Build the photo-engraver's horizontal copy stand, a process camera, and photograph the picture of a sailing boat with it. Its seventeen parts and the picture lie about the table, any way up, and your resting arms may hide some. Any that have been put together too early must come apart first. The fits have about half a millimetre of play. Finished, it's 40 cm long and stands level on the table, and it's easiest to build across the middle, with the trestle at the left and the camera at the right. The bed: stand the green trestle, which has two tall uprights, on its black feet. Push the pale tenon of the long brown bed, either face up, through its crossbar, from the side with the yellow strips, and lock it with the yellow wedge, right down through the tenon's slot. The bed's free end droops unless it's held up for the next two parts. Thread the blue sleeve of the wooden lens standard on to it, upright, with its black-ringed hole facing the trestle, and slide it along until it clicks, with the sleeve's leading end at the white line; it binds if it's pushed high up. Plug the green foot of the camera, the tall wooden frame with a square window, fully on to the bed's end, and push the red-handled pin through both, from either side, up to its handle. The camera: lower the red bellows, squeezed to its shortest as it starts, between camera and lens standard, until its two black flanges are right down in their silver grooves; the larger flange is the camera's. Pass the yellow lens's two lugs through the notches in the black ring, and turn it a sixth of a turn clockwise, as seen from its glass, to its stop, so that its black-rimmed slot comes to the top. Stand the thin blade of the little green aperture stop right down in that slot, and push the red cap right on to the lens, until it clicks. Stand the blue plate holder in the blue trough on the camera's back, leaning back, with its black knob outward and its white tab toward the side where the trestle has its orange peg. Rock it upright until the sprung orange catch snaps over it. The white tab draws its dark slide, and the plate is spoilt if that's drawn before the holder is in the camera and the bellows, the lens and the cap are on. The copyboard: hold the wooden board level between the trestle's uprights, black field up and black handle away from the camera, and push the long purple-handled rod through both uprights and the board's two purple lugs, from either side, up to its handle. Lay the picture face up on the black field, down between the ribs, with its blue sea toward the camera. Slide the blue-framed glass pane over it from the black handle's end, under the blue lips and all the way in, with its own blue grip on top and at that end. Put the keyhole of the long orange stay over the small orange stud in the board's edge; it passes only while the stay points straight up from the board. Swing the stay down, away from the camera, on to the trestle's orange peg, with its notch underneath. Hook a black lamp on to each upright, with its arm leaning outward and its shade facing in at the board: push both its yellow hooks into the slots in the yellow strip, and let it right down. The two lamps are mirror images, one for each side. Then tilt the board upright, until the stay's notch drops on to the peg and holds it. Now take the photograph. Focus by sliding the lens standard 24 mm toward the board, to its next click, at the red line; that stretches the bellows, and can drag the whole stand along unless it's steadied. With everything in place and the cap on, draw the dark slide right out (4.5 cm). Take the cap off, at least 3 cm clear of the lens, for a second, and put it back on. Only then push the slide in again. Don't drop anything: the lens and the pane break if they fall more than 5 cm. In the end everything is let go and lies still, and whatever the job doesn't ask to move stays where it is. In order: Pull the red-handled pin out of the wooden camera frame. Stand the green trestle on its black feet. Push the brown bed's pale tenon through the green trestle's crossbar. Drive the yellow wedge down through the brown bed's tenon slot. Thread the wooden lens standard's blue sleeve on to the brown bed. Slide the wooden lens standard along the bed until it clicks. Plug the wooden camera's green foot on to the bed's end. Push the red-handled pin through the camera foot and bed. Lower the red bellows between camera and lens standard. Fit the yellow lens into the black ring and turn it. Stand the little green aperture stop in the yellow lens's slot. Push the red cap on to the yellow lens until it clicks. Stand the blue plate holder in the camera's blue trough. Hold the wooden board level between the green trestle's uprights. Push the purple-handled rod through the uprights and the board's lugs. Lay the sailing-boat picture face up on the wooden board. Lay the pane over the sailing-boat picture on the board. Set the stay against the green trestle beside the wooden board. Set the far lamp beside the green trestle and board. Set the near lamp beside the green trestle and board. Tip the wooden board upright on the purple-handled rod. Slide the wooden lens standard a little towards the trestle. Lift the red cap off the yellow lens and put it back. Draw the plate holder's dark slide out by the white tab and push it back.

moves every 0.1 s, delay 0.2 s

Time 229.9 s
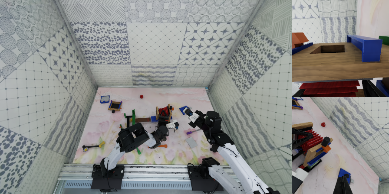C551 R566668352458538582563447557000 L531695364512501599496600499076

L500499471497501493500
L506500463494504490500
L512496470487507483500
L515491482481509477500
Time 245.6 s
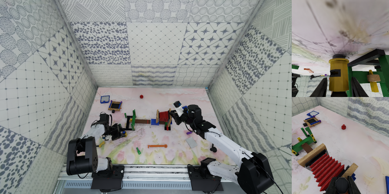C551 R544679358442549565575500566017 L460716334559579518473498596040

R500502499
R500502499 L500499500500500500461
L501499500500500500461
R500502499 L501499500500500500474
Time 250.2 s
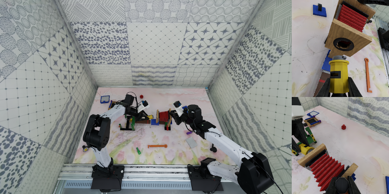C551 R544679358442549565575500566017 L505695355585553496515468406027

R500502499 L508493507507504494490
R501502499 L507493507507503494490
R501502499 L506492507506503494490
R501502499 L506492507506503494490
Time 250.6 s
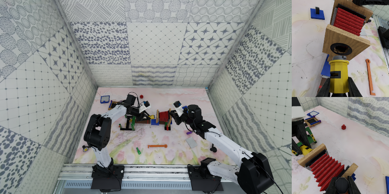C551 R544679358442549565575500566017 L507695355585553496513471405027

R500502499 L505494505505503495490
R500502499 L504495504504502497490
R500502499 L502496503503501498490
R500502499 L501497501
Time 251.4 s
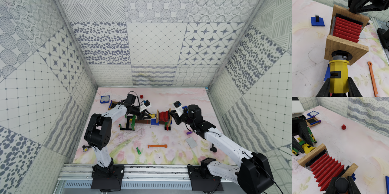C551 R544679358442549565575500566017 L508693356588548496509476403027

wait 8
R500500499 L501501499
R500499499 L502500499499499500490
L503501499
L504501499
L503501500
L503502500
L501502500
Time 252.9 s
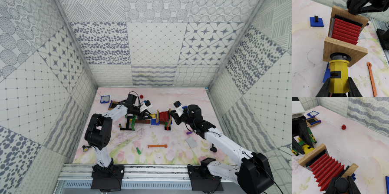C551 R544679358442549565575500566017 L510693356588548495508475404027

L501502500
L502503499
L502503498
L501502498
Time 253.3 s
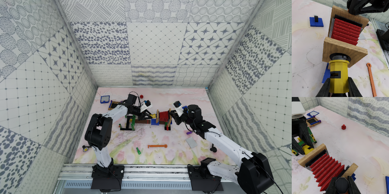C551 R544679358442549565575500566017 L510693356588547495509474404027

L500501499
L499500499
hold
L499500498
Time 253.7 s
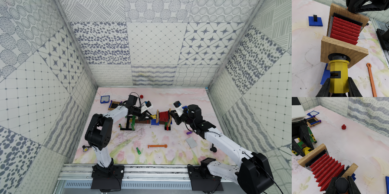C551 R544679358442549565575500567017 L511694355588547495509474404027

L499501497
L499501497
L499501497
L499501497
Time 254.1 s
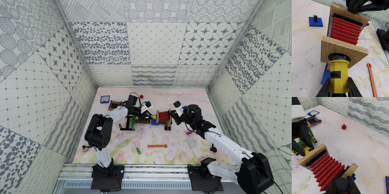C551 R544679358442550565574500567017 L511694355588547496509475404027

L499501497
L499501497
L499501497
L499501498
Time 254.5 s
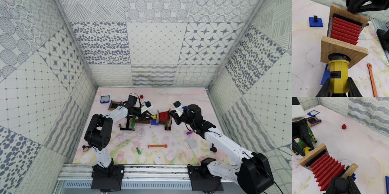C551 R544679358442550565574500567017 L511694355588547496509475404027

L499501498
L499501498
L499501498
L499501498
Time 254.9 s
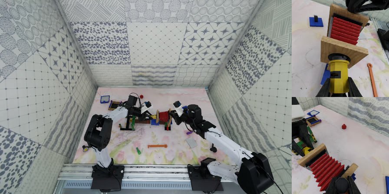C551 R544679358442550565574500567017 L511694355588548497510476403027

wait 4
L500502497498501500490
L501503495498502501490
L501503495498504502490
L500503495497506503490
L501503496497508505490
L502503497498510505490
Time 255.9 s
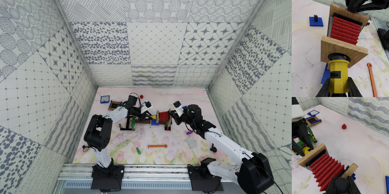C551 R544679357442550564574500567017 L510694354587549496509476403027

L503503497498510504490
L503503498498510504490
L504502498498511504490
L504502499498511504490
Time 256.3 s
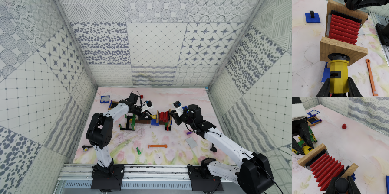C551 R544679357442550564574500567017 L510693355584554490504476403027

L506501501499510502490
L506501502500508501490
L507500504501506500490
L506501503501505499490
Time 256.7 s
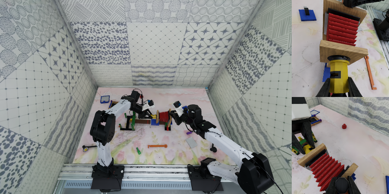C551 R544679357442550564574500567017 L511693356580557483498475403027

L506501503501504498490
L505501503500503498490
L505501503
L505501503
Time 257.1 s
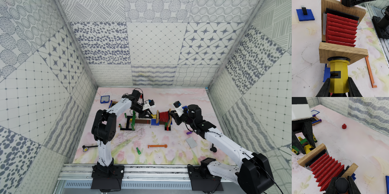C551 R544679357442550564574500567017 L511693356579558482496476403027

L505501503
L505501502
L503501502
L502500501
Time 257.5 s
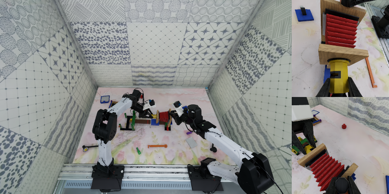C551 R544679357442550565575500566017 L512693356579558481494476403027

L501500501
hold
hold
hold
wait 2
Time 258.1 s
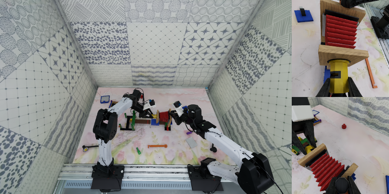C551 R544679357442550565575500566017 L512693356580557480494475403027

hold
R500499500 L502499506509500499490
R500499499 L503498511518500499490
L503498511526500498490
L503496511533499499490
L503495511536499500490
L503495511537498501490
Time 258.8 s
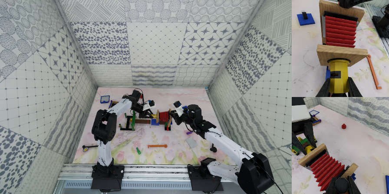C551 R544679357442550565575500566017 L512693356582556486493486401027

L503494512540499501490
L503494513543500501490
L503493513541499500490
L503492512539499500490
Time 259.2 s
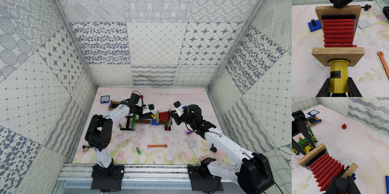C551 R544679357442550564574500567017 L512693356582557503494513401027

L503491511539498500490
L502491510538498500490
L502491509537498500490
L502491508534498500490
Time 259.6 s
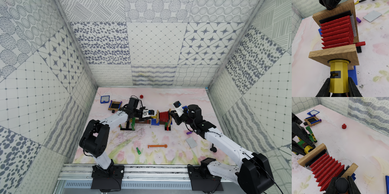C551 R544679357442550565575500567017 L512693356583552519494542409027

L501491507531498500490
L501491506529497500490
L500495502524497500490
L499499499519497501490
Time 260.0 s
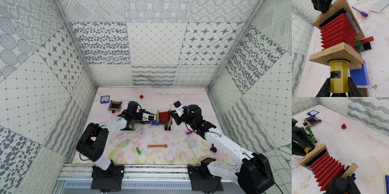C551 R544679357443550565575500566017 L512693357584545530494563422027

L499499499513498501490
L499499499508498501490
L499500499505498502490
L499500499504497501490
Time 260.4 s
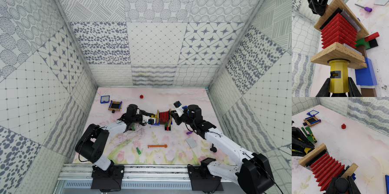C551 R544679357443550565575500566017 L512693357584540536495572431027

L499500499504497502490
L499499499502498501490
L498499499501499501490
L498499499500500500490
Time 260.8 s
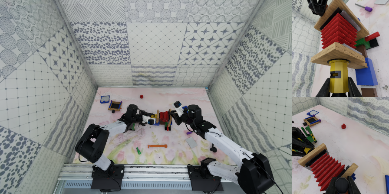C551 R544679357443550565575500566017 L512693357585540536495573432027

L498499499
L498499499
L498499499
L498499499
L498499499
L498499499499500500514
L499499499499500500514
L499499499499500500512
L498497504
L497496505502497500500
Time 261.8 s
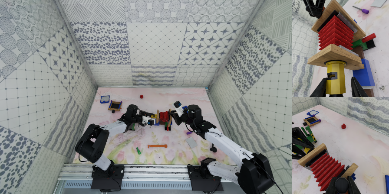C551 R544679357443550565575500566017 L513694355585540533493572430040

L498496505502497500500
L491497497499499501500
L485498489497501501500
L469491480494500501500
L454488476490498500500
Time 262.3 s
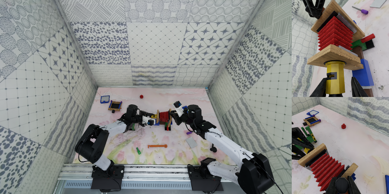C551 R544679357443550565575500566017 L512693354585541532493571430040

L466488473476492497500
L485492470462488494500
L505501466451486493500
L513502468446485493500
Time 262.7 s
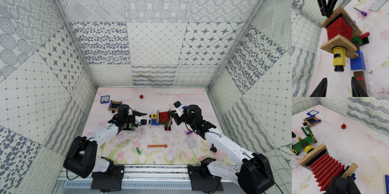C551 R544679357443550565575500566017 L500686349584542533500562421040

L515496470448483494500
L513493472449481496500
L510494470450479498500
L508495469450479500500
